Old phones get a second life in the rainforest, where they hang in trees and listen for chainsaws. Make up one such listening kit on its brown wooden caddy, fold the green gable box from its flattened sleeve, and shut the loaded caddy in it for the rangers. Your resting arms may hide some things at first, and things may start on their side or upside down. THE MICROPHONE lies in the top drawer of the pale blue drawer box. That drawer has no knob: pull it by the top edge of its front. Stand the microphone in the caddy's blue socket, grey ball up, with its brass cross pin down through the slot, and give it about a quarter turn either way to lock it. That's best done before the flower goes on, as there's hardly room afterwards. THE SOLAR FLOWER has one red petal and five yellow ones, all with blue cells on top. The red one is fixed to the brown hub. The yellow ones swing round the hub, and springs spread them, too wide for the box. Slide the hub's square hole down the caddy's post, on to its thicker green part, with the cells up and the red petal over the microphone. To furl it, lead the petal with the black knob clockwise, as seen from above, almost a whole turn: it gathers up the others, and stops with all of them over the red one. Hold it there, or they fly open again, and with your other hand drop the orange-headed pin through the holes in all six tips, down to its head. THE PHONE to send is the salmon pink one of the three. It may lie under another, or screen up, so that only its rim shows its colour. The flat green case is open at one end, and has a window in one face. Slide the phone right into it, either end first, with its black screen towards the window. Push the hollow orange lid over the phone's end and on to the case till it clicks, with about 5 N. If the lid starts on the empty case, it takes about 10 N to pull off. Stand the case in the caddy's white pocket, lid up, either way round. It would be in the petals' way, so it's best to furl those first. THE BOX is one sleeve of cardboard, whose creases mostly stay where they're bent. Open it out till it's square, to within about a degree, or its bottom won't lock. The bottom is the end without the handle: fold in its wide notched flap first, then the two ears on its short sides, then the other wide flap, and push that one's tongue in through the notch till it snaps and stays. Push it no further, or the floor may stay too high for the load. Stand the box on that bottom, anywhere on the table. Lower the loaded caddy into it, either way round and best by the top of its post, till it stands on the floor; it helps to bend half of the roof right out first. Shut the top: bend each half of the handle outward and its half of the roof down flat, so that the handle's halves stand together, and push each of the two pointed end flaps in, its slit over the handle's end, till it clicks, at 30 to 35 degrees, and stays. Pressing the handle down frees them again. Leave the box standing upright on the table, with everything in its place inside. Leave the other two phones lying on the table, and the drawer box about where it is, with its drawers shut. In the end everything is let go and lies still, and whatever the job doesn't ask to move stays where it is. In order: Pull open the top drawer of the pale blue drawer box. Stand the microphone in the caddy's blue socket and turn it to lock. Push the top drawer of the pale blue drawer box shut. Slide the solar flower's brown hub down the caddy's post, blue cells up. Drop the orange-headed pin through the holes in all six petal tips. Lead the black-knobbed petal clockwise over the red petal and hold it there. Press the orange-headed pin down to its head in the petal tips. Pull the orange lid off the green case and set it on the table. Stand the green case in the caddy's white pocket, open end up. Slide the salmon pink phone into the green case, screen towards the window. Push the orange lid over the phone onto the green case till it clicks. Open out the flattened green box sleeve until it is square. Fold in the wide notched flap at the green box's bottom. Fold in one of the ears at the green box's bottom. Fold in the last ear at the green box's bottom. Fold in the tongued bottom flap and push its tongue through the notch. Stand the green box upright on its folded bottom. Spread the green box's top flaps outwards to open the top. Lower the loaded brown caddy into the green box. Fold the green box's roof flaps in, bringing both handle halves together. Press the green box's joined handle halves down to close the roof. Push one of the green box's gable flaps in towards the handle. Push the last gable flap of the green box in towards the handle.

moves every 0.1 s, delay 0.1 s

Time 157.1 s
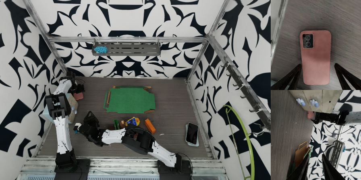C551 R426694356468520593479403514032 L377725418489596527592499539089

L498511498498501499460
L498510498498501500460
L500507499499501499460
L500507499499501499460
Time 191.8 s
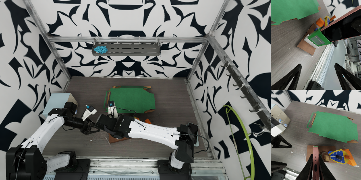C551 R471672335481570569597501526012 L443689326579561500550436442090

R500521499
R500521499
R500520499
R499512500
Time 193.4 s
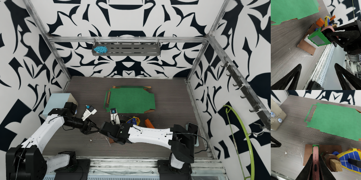C551 R471688334480569569596502527012 L443689326579561500550436442090

R498504499
R498504500
R498504500
R498503500
R498503499
R498503499
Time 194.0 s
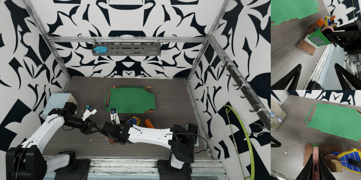C551 R471688334479569569596502527012 L443689326579561500550436442090

R499503499
R499503499
R499503499
R499503499
R499503499499499499514
R499503499499499499510
R499503499499500499508
R501502499
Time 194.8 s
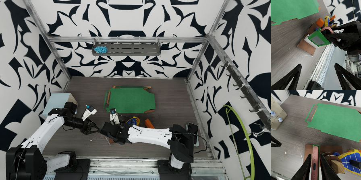C551 R470689334479569569596501528022 L443689326579561500550436442090

hold
R501499499
R501499499
R501499499
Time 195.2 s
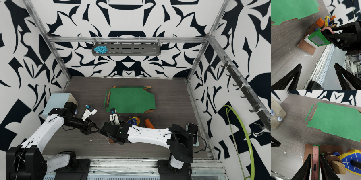C551 R470690334479570569596500528021 L443689326579561500550436442090

R501498499
R502486494
R504473488
R514463484499499501528
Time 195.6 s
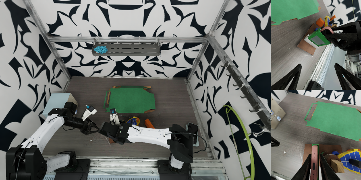C551 R471689334481571568596500527021 L443689326579561500550436442090

R524458480499498501528
R539465482498496500516
R545473485497495500500
R546486487496494498500
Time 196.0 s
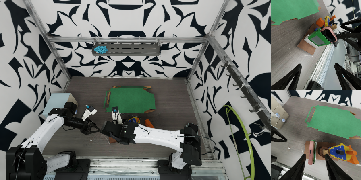C551 R476677329478571567596503529049 L443689326579561500550436442090

R549502488495493495500
R550510491494492494500
R548513492494492494500
R546514494495491495500
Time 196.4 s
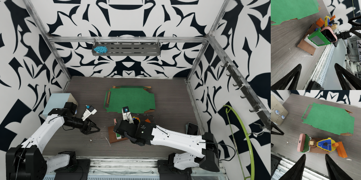C551 R491675326475574562594504533049 L443689326579561500550436442090

R543517494495491495500
R542521495495491494500
R540523496495491495500
R538526497495491495500
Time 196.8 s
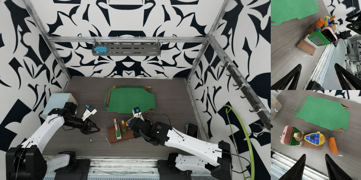C551 R505678326475578557593503536049 L443689326579561500550436442090

R536527497495491495500
R532529499496490496500
R529532502496490496500
R525532503497489497500
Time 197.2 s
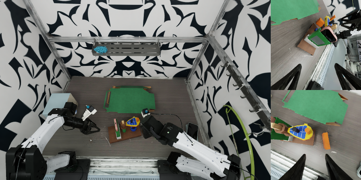C551 R519686327478582552593501538049 L443689326579561500550436442090

R518533508498489498500
R512533512499488499500
R508532515500489499500
R501522512501490500500
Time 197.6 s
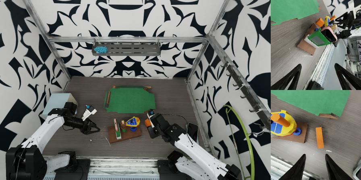C551 R529697329480586547592499540049 L443689326579561500550436442090

R495518512502490501500
R494515513503492502500
R496517513502493502500
R497516511501494501500
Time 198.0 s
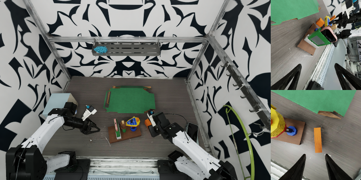C551 R530703333479587544590499544049 L443689326579561500550436442090

R496513510502495502500
R495511508502495502500
R496510506502496501500
R497510505502496501500
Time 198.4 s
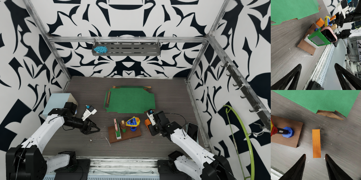C551 R530707336478587543589499546049 L443689326579561500550436442090

R498510505501496501500
R499511504501497501500
R498508503501497501500
R498506500501497501500
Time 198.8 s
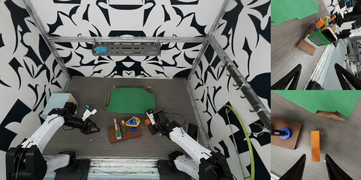C551 R530709338478588543588499547049 L443689326579561500550436442090

R498504500501497501500
R499504499501497501500
R499504499
R498504498
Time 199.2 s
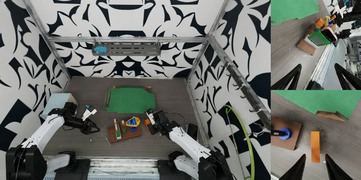C551 R530709338478587543588499548049 L443689326579561500550436442090

R498504498
R499502499
hold
hold
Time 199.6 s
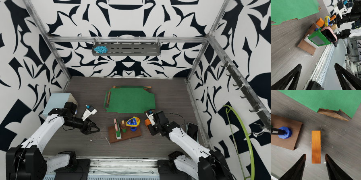C551 R529711337476587543587499549049 L443689326579561500550436442090

hold
hold
hold
hold
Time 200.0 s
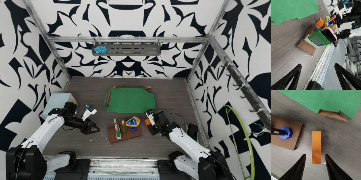C551 R529710338476587543587499550049 L443689326579561500550436442090

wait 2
R498510506 L502498500498500493500
R497520512501501501500 L504497500495500486500
R495528515 L506495500492500479500
R492528516 L509493498492501475500
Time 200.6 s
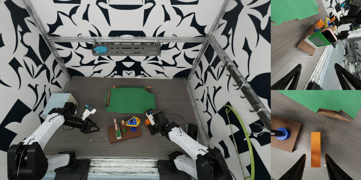C551 R529714339476587543587500549049 L443690327582557499547431444090

R491516516503500501500 L509492495495501480500
R491507516504500502500 L508492494498501486500
R493502511504500502500 L506493493499500492500
R496501507 L504495493499500494500
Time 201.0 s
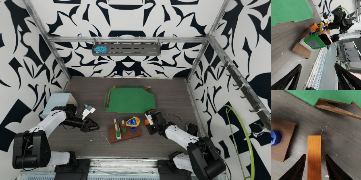C551 R528720342476587543587500549049 L444689327590544496536423448090

R497502503500500500460 L503497493498500496500
R498503501499500500460 L503498493498500496500
R498503500499500499470 L502499494498500497500
R499503500499500499476 L501499496
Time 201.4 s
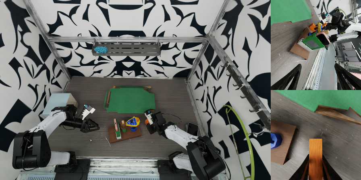C551 R527720343475586545587500549026 L445688326591541496533421448090

R499503500499500499476 L500499498
R500503501499500499476 L500499500
R500503501
R500503501
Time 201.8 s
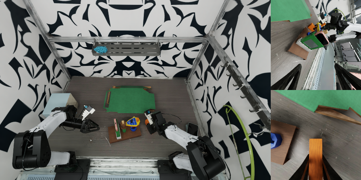C551 R527720343475586545587500549026 L445688326592539495532420449090

R500489500
R501475500
R505461500499502499490
R508449502501504500490
R510452500500504499490
R510456497499505498490
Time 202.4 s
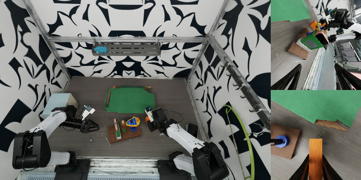C551 R528709345475585547588499548026 L445688326592539495532420449090

R509458494498506497490
R507456494498507498490
R503452494500507498490
R498452493500507498490
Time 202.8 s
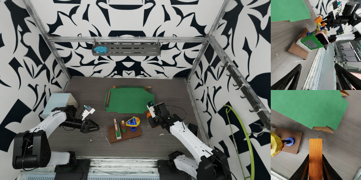C551 R529696345478585547590499544026 L445688326592539495532420449090

R495454491500506498490
R491456491500507499490
R488458492500508499490
R486462492499508499490
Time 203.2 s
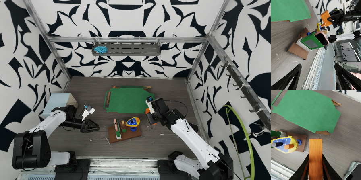C551 R525682344478584549591499541026 L445688326592539495532420449090

R481467493499508498490
R477470492499509498490
R475473492499509499490
R473478493499510499490
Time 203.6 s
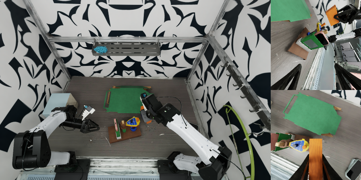C551 R515671342479585549592500540026 L445688326592539495532420449090

R471482494500510499490
R469486494500510499490
R468490493500509499490
R468493493501510499490
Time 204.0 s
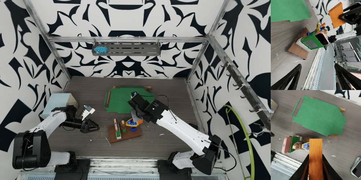C551 R502668340481586548593501536026 L445688326592539495532420449090

R468494493501509499490
R466497492502509499490
R467499493502509499490
R469500493502508499490
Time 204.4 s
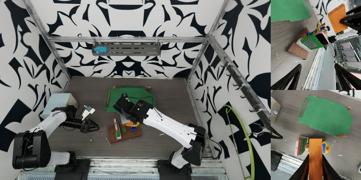C551 R488668336483587546595501533026 L445688326592539495532420449090

R481498497503508499490
R486497498503507500490
R489496498504507500490
R486496498504505500490
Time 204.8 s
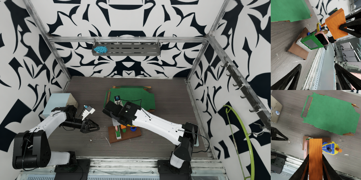C551 R480671334485587546596501529026 L445688326592539495532420449090

R487497498504504499490
R490497500503504499490
R493495500503504499490
R494495500504504499490
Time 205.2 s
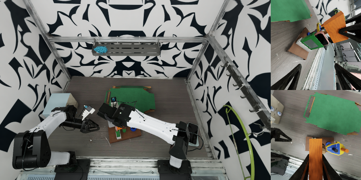C551 R474672333485587546596502527026 L445688326592539495532420449090

R495495499504503499490
R495496499504503498490
R496496500503503498490
R498495502504503498490
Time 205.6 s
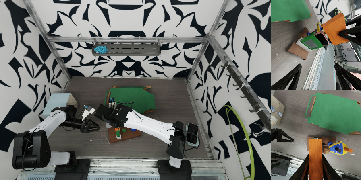C551 R472672332486587547597502525026 L445688326592539495532420449090

R501494502504502498490
R503494502504502498490
R503493501504502499490
R503493501504502499490
R503493501504502498490
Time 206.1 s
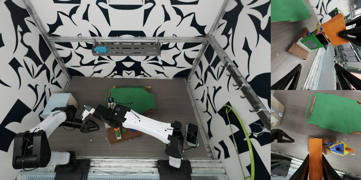C551 R471673332486587547597502524026 L445688326592540495532420449090

R502494501503501499490
R502495502
R502500502
hold
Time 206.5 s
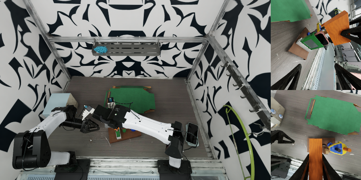C551 R471671333487586550597501524026 L445688326592540495532420449090

hold
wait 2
R499505499
R499510498500499500490
R499514497
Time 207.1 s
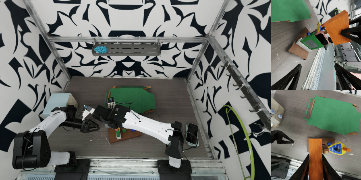C551 R472671333488586550597500523026 L445688326592540495532420449090

R499516497
R498511498
R497509498501499503490
R499510497
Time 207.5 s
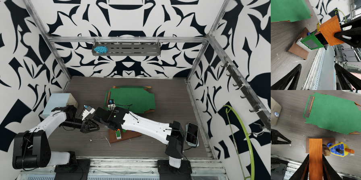C551 R472676333490586550597498523026 L445688326592540495532420449090

R498508498500499503490
R498503498501499504490
R498502498501499504490
R500504497500499503490
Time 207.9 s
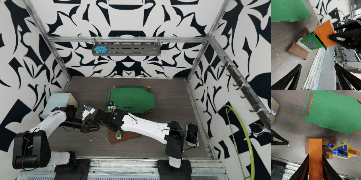C551 R471680333490586550597498523026 L445688326592540495532420449090

R500506497
R500506497
R500506497
R500506496
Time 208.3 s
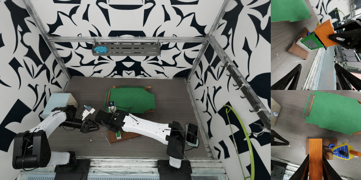C551 R471680333488585551597500523026 L445688326592540495532420449090

R501506496
R501506496
R501505496
R500503497
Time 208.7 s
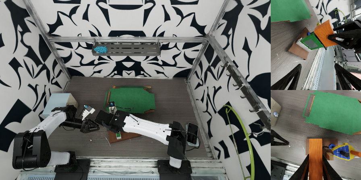C551 R472682333488585551597500523026 L445688326592540495532420449090

R498498499
R498497500
R499497500
R499497501
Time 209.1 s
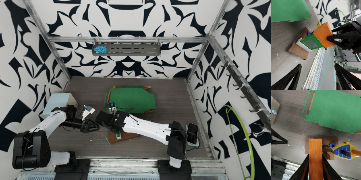C551 R472682332488586550597500524026 L445688326592540495532420449090

R499497501
R499497501
R499497501
R499497501
R499498500
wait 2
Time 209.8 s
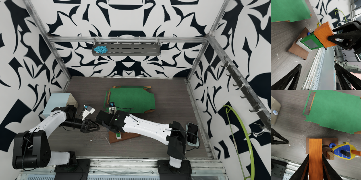C551 R471682332487586550597501524026 L445688326592540495532420449090

hold
R500502500
R500504500
R500505500
R499506500501501499490
R499509500
R500510501
R500513502
R501515502
R502514502
